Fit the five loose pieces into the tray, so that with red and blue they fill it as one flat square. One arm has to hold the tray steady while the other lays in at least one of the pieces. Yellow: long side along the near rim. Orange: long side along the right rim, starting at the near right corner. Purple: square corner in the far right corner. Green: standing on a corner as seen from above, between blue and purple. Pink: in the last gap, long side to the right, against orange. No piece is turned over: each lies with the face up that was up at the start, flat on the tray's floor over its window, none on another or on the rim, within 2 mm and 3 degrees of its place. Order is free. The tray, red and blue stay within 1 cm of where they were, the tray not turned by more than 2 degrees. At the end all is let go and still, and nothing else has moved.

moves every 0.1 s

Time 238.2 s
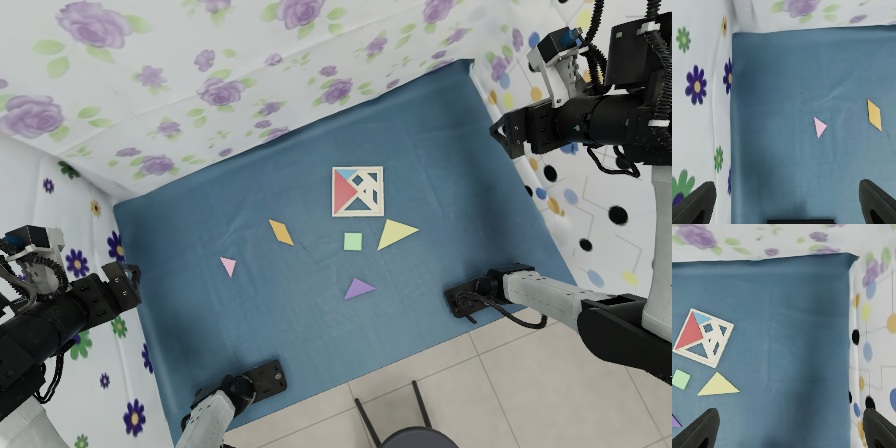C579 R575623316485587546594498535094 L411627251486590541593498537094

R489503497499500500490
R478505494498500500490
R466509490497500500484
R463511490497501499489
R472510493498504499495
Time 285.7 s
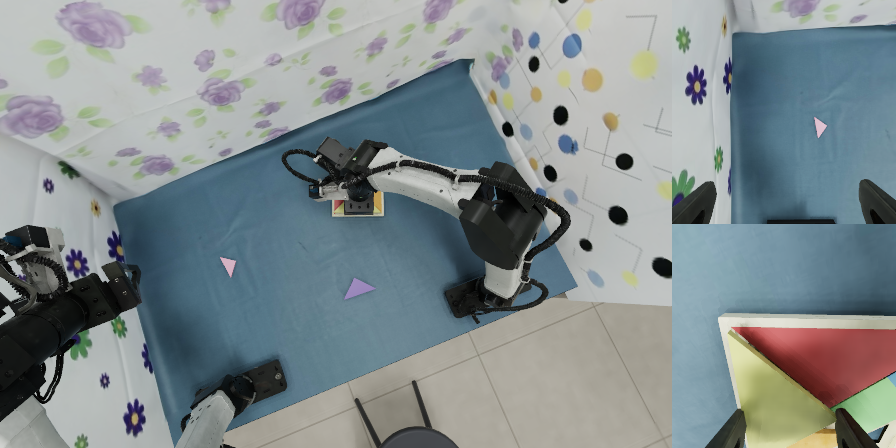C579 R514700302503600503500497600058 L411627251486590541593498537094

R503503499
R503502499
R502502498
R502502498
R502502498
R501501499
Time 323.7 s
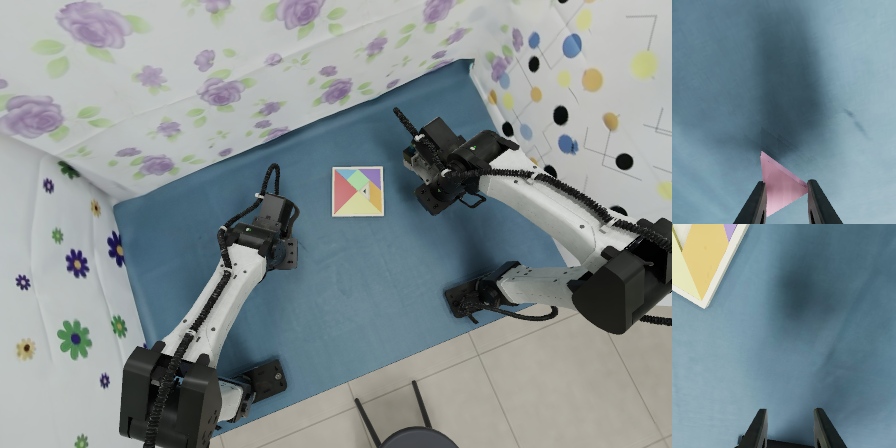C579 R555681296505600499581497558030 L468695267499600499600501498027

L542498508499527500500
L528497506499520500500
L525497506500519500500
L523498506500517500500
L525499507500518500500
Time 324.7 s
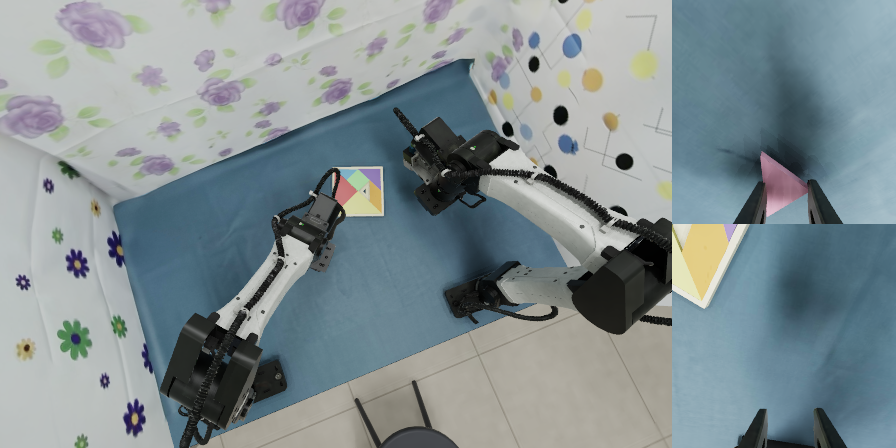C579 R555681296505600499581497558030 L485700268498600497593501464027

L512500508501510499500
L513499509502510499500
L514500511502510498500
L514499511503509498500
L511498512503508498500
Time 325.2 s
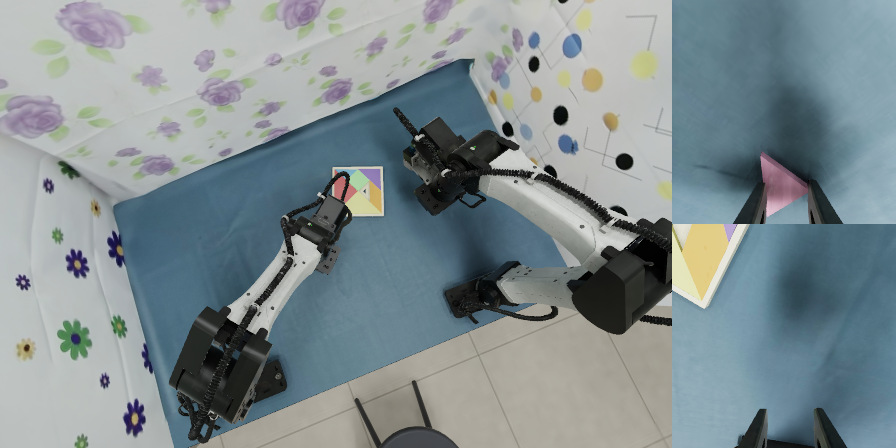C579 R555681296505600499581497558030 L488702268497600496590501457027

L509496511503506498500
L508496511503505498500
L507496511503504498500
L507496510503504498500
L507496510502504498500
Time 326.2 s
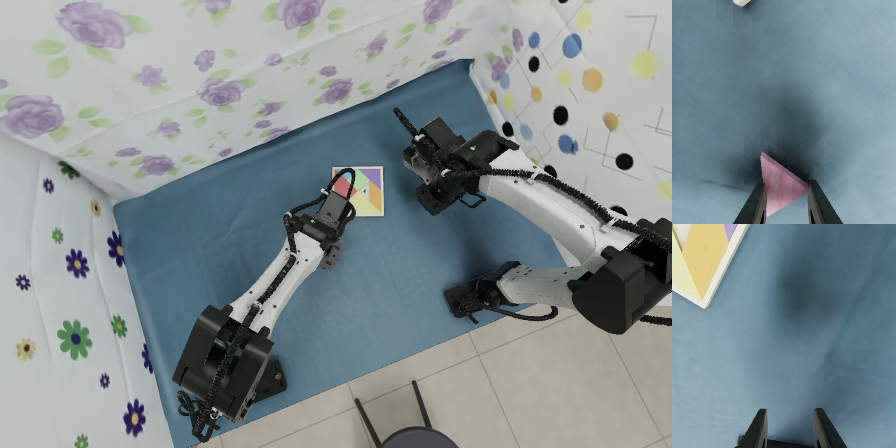C579 R555681296505600499581497558030 L490701271499600498588500452032

L500500499500499500526
L500500499500499500515
hold
hold
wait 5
R504500490500493500523 L499495499
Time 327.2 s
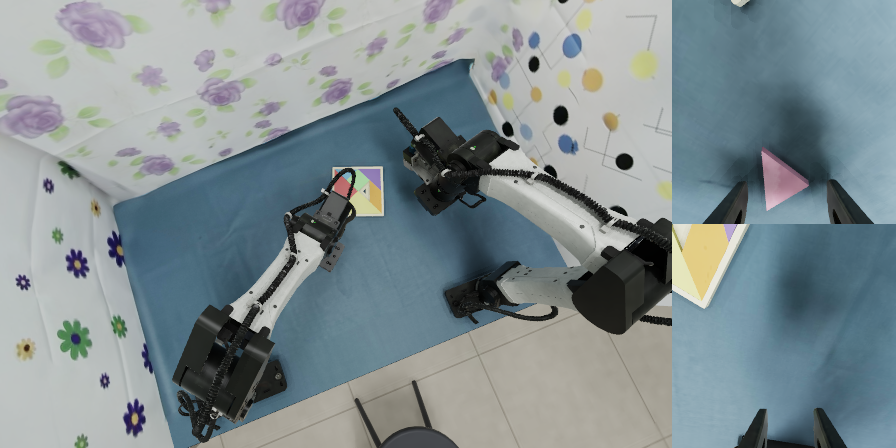C579 R555681296505600499581497559036 L490701271499600498588500452052

R507501480500485500523 L499490499
R502501470501478500513 L499482499
R494500467501473500500 L499474499
R482500468500470500500 L493467498
R478502470500471499500 L486462495
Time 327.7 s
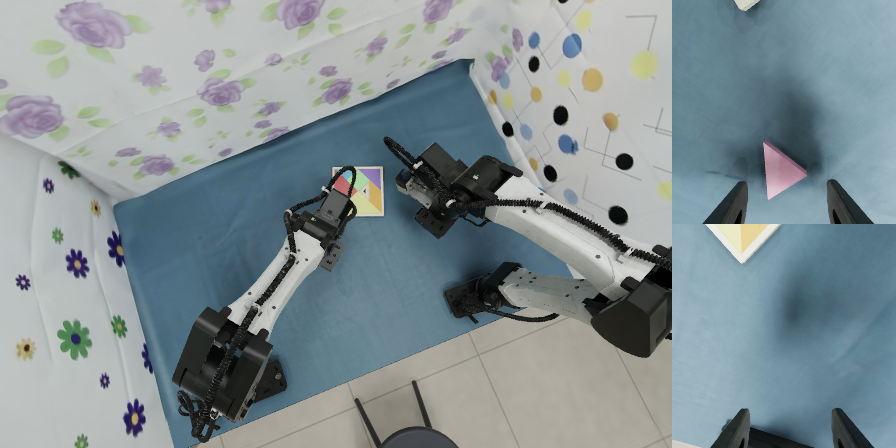C579 R554681286504600501563497578053 L490698271498600497588500452052

R475503473499472499500 L474459491
R473504475499472499500 L466458488
R471504479500472499500 L456464485
R468505482500472499500 L451472479
R474504490500480500500 L464483480496503501500
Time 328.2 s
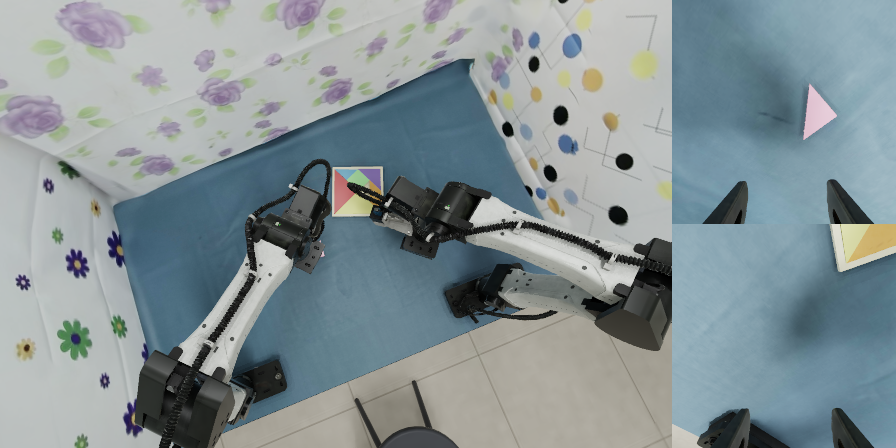C579 R546683275506600500532498595053 L478686269500600501589500455052

R468502494501480501500 L468487481497501501500
R463501494501478502500 L469489482497499501500
R456503491501473502500 L465489479498494500500
R454505491501471503500 L463487481499489500500
R455506492501471503500 L465488481499487500500
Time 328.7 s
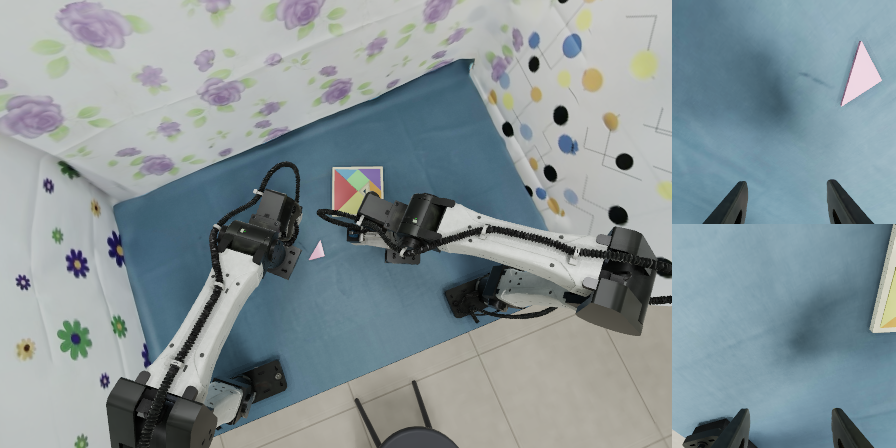C579 R535684272506600501504498600054 L466684265499600499592500462052

R454507492501470503500 L466490481499485500500
R453508492501470503500 L466492480498484500500
R453509492501470502500 L466493479498482500500
R453511493501470502500 L467493480498482500500
R454512494501469502500 L467493480499482500500
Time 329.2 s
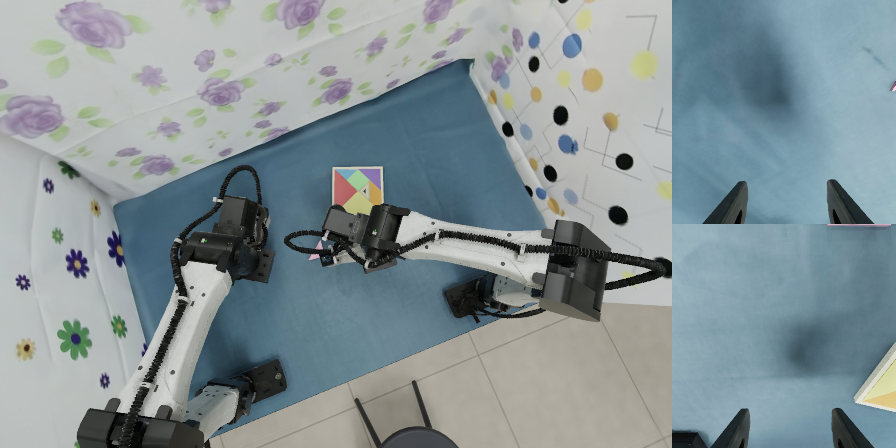C579 R521687269505600503470499595054 L454682261500600499598500481052

R455513495501469502500 L467494480499482500500
R455514495501469502500 L467495479499482500500
R455516496501468502500 L468495480499482500500
R456517496500468502500 L469496479498482500500
R468514497500476501500 L479496483499487500500
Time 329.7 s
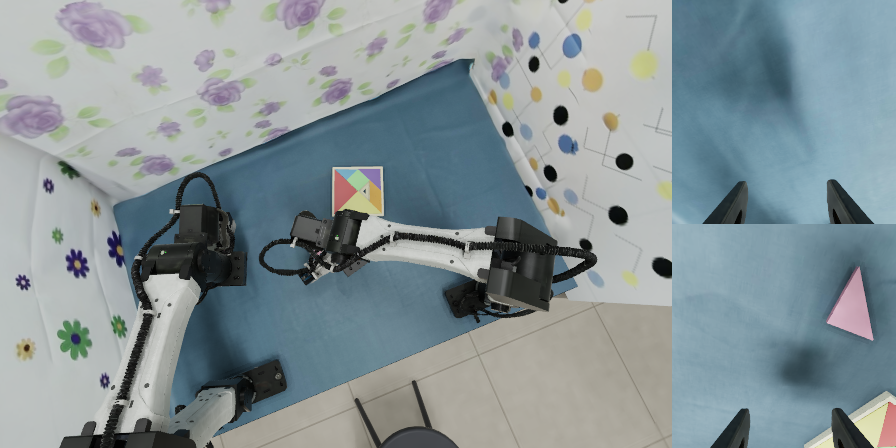C579 R507692269502600503439499580054 L441682258500600499600500504052

R471514497500478501500 L481496483499489500500
R473514496500479501500 L483495483499489500500
R471515496500479501500 L481495483499489500500
R477513495500484500500 L486495485499491500500
R480512495500485500500 L489495485498493499500
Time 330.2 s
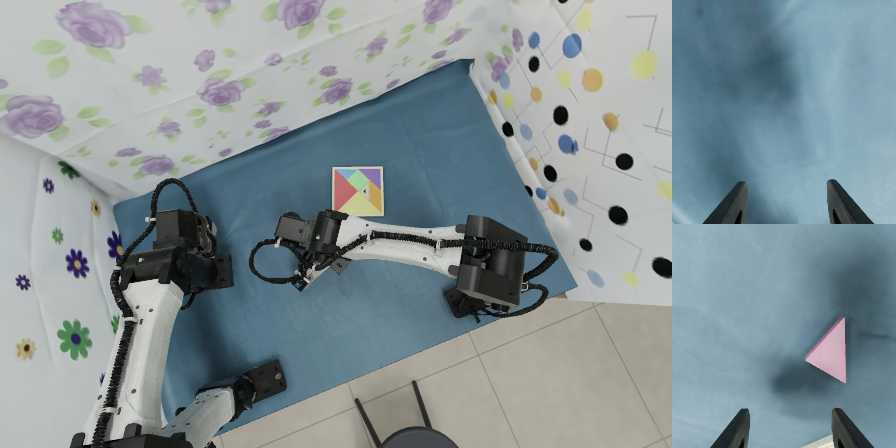C579 R500695270501600504425498566054 L435682256500600499599500516052

R481511495500487500500 L491495485498493499500
R482512495500487500500 L490494485498493499500
R484513495500488500500 L491494486499493499500
R485513495500489499500 L492494487499494500500
R484513495500489500500 L493493487499494500500
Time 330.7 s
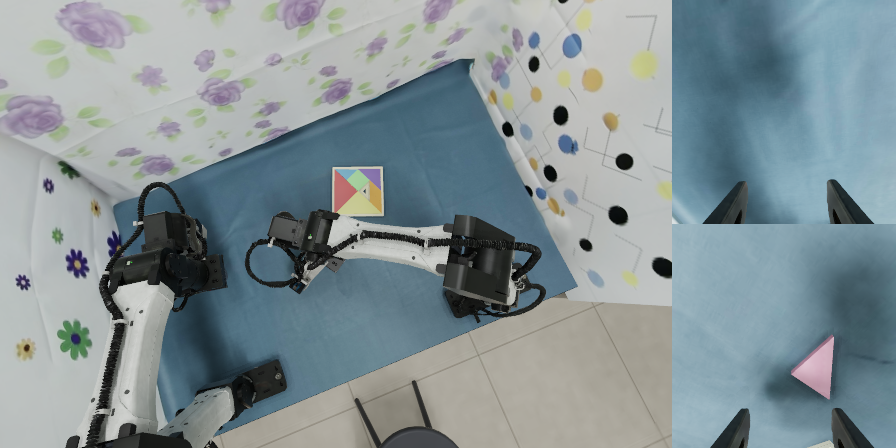C579 R496697270500600504418498557054 L431682254500600499598500522052

R483513495500489500500 L493493487499494500500
R487512495500491499500 L494493488499495500500
R488510494500493500500 L496493489500496500500
R491509494500495500500 L498493490
R492508494500496499500 L499493490
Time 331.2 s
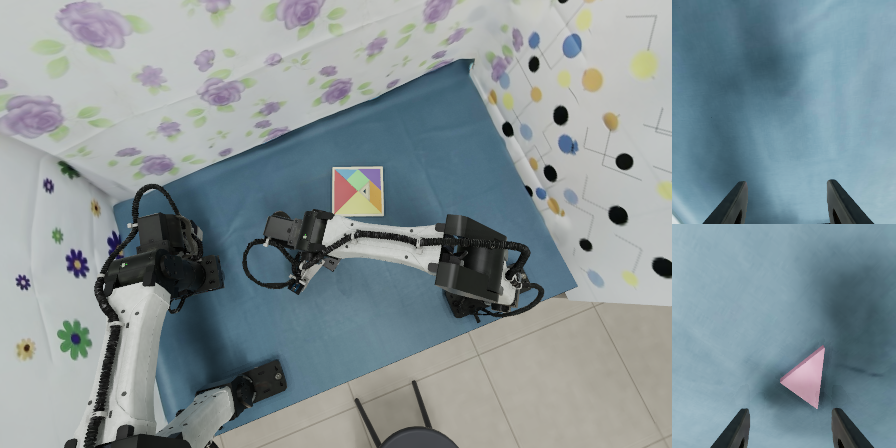C579 R494698271500600504415498553054 L430681253500600499597500525052

R492508494500497499500 L499494490
R492508494500497499500 L499495490
R495508494 L499496491
R498505497 L500499493
R499502500 L500501495
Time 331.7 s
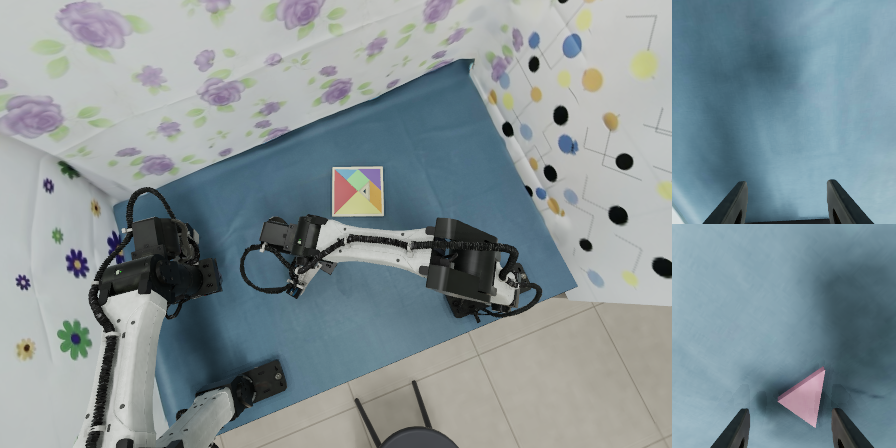C579 R492700269501600503413499550054 L430680251500600499596500527052

L500501497
hold
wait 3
R498503501
R497505502500499500500
R496507502
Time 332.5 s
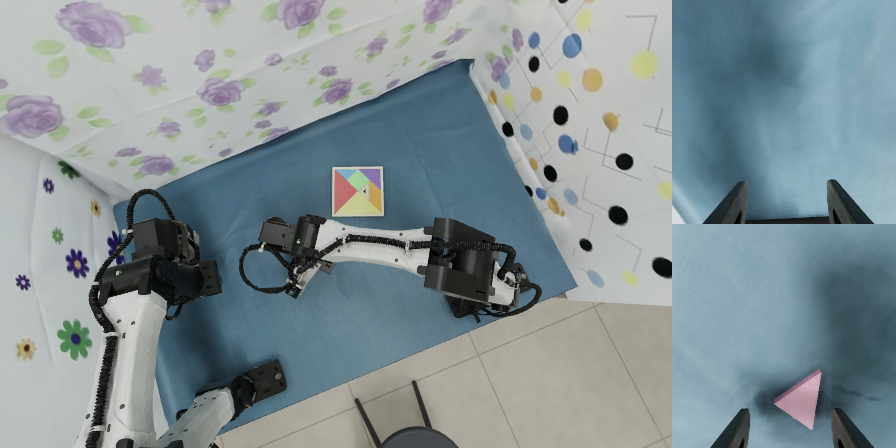C579 R492701269501600503413499550054 L430680251500600498596500527052

R497507502
R498506502
R499505502
R499504501
R500504501
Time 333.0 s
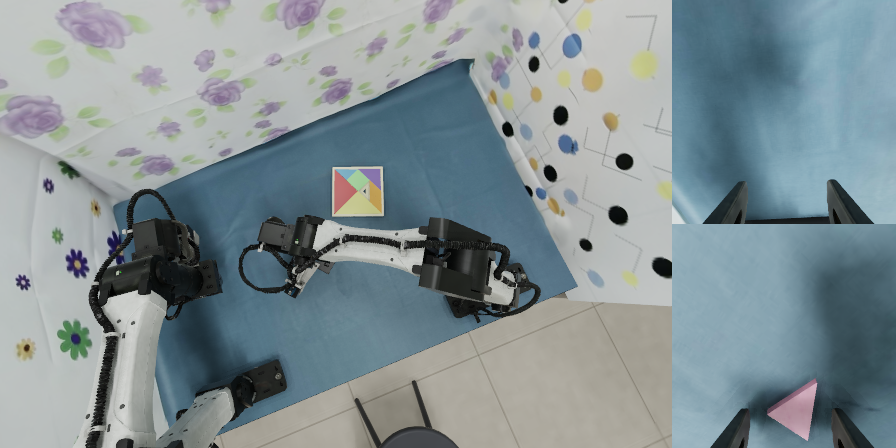C579 R491702269500600504413498549054 L430680251500600498596500527052

R501504501
R502503501
R502503501
R502503501
R502503501
R502502501
R503502500
R503502500
R503501500
R503502500
R503501499
R502501499
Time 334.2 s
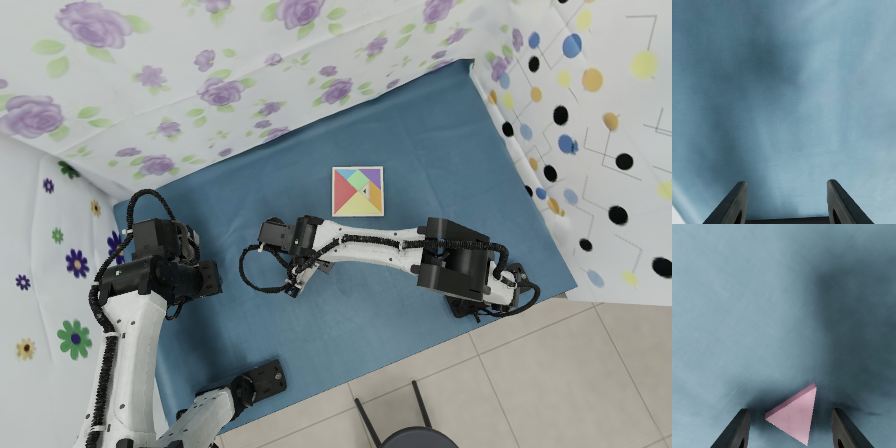C579 R491703269500600504413498549054 L430680251500600498596500527052

hold
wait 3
R501499500
R501500500500500500469
R501500500500500500469
R501499500500500500484
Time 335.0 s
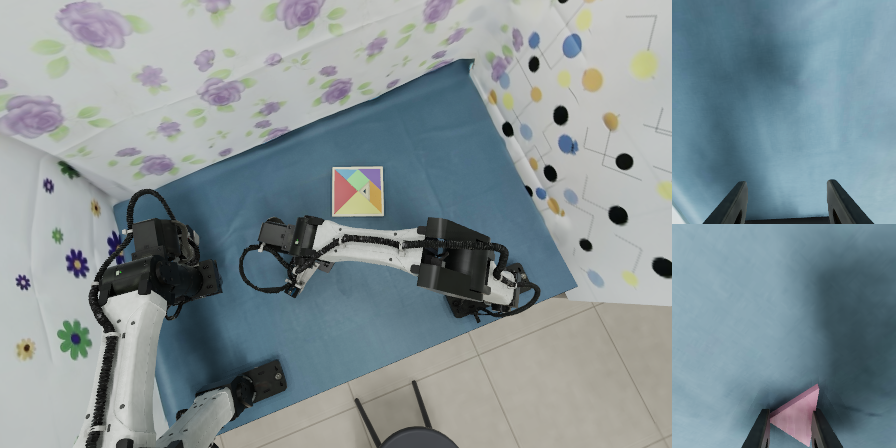C579 R491703269500600504413498549027 L430680251500600498596500527052

hold
hold
hold
R502499499500500500506
R502500499
R502499500
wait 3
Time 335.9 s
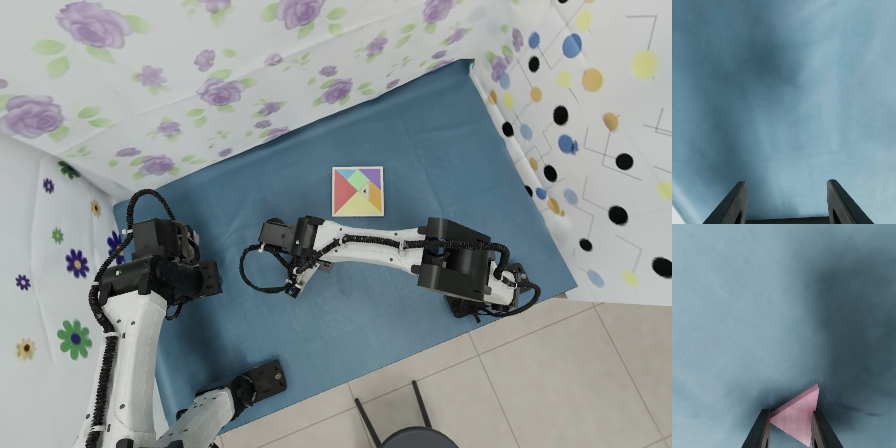C579 R491703269500600504413498549027 L430680251500600498596500527052

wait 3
R501494499
R501490500
R501482500
R501474500
R500471504500507501500
R497468508501515503500
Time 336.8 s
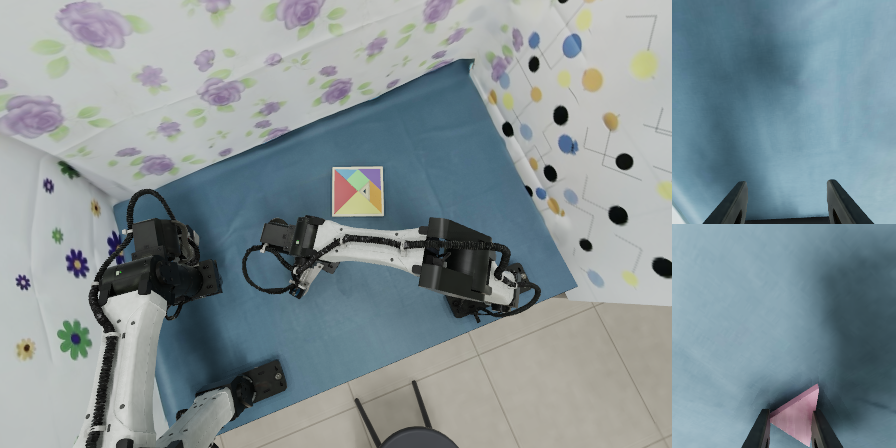C579 R495702268506600502414504550027 L430680251500600498596500527052

R494467513502522506500
R494466517503527507500
R495467520503529507500
R496470521503530506500
R498473520503530506500
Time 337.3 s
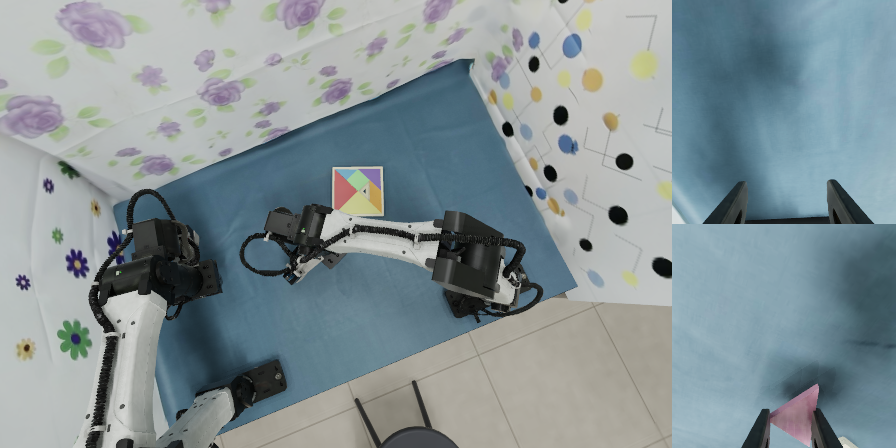C579 R497697272507600502431503573027 L430680251500600498596500527052

R498474520503530506500
R499474520503531506500
R501476520502531505500
R503479520502531505500
R504481520502531504500
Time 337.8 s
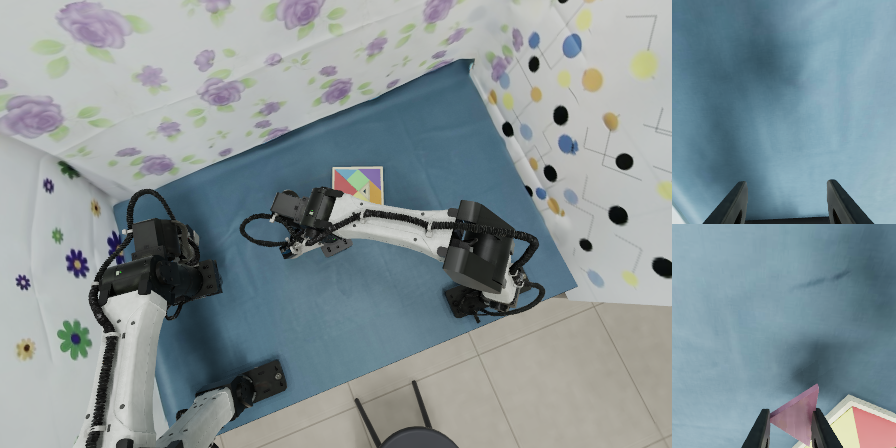C579 R500694278507600502460501592027 L430680251500600498596500527052

R504481519502530504500
R503481519503530505500
R504482519503530505500
R504482519503531505500
R503483520503531505500
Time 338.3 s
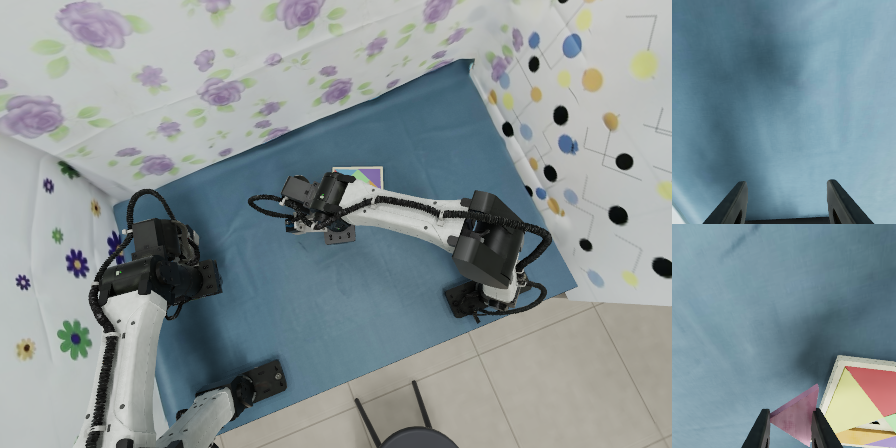C579 R504692284508600501493500600027 L430680251500600498596500527052

R503484521503531505500
R503485520503531505500
R503485521503530505500
R503485521503530505500
R502485521503530505500
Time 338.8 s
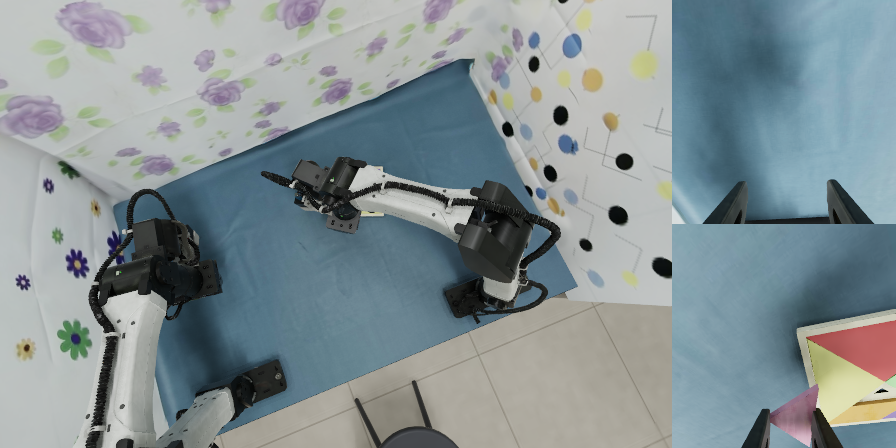C579 R508692289509600499527498596027 L430680251500600498596500527052

R502486521503531505500
R503487520504531505500
R503488520504531505500
R502488521504530506500
R500488523504530506500
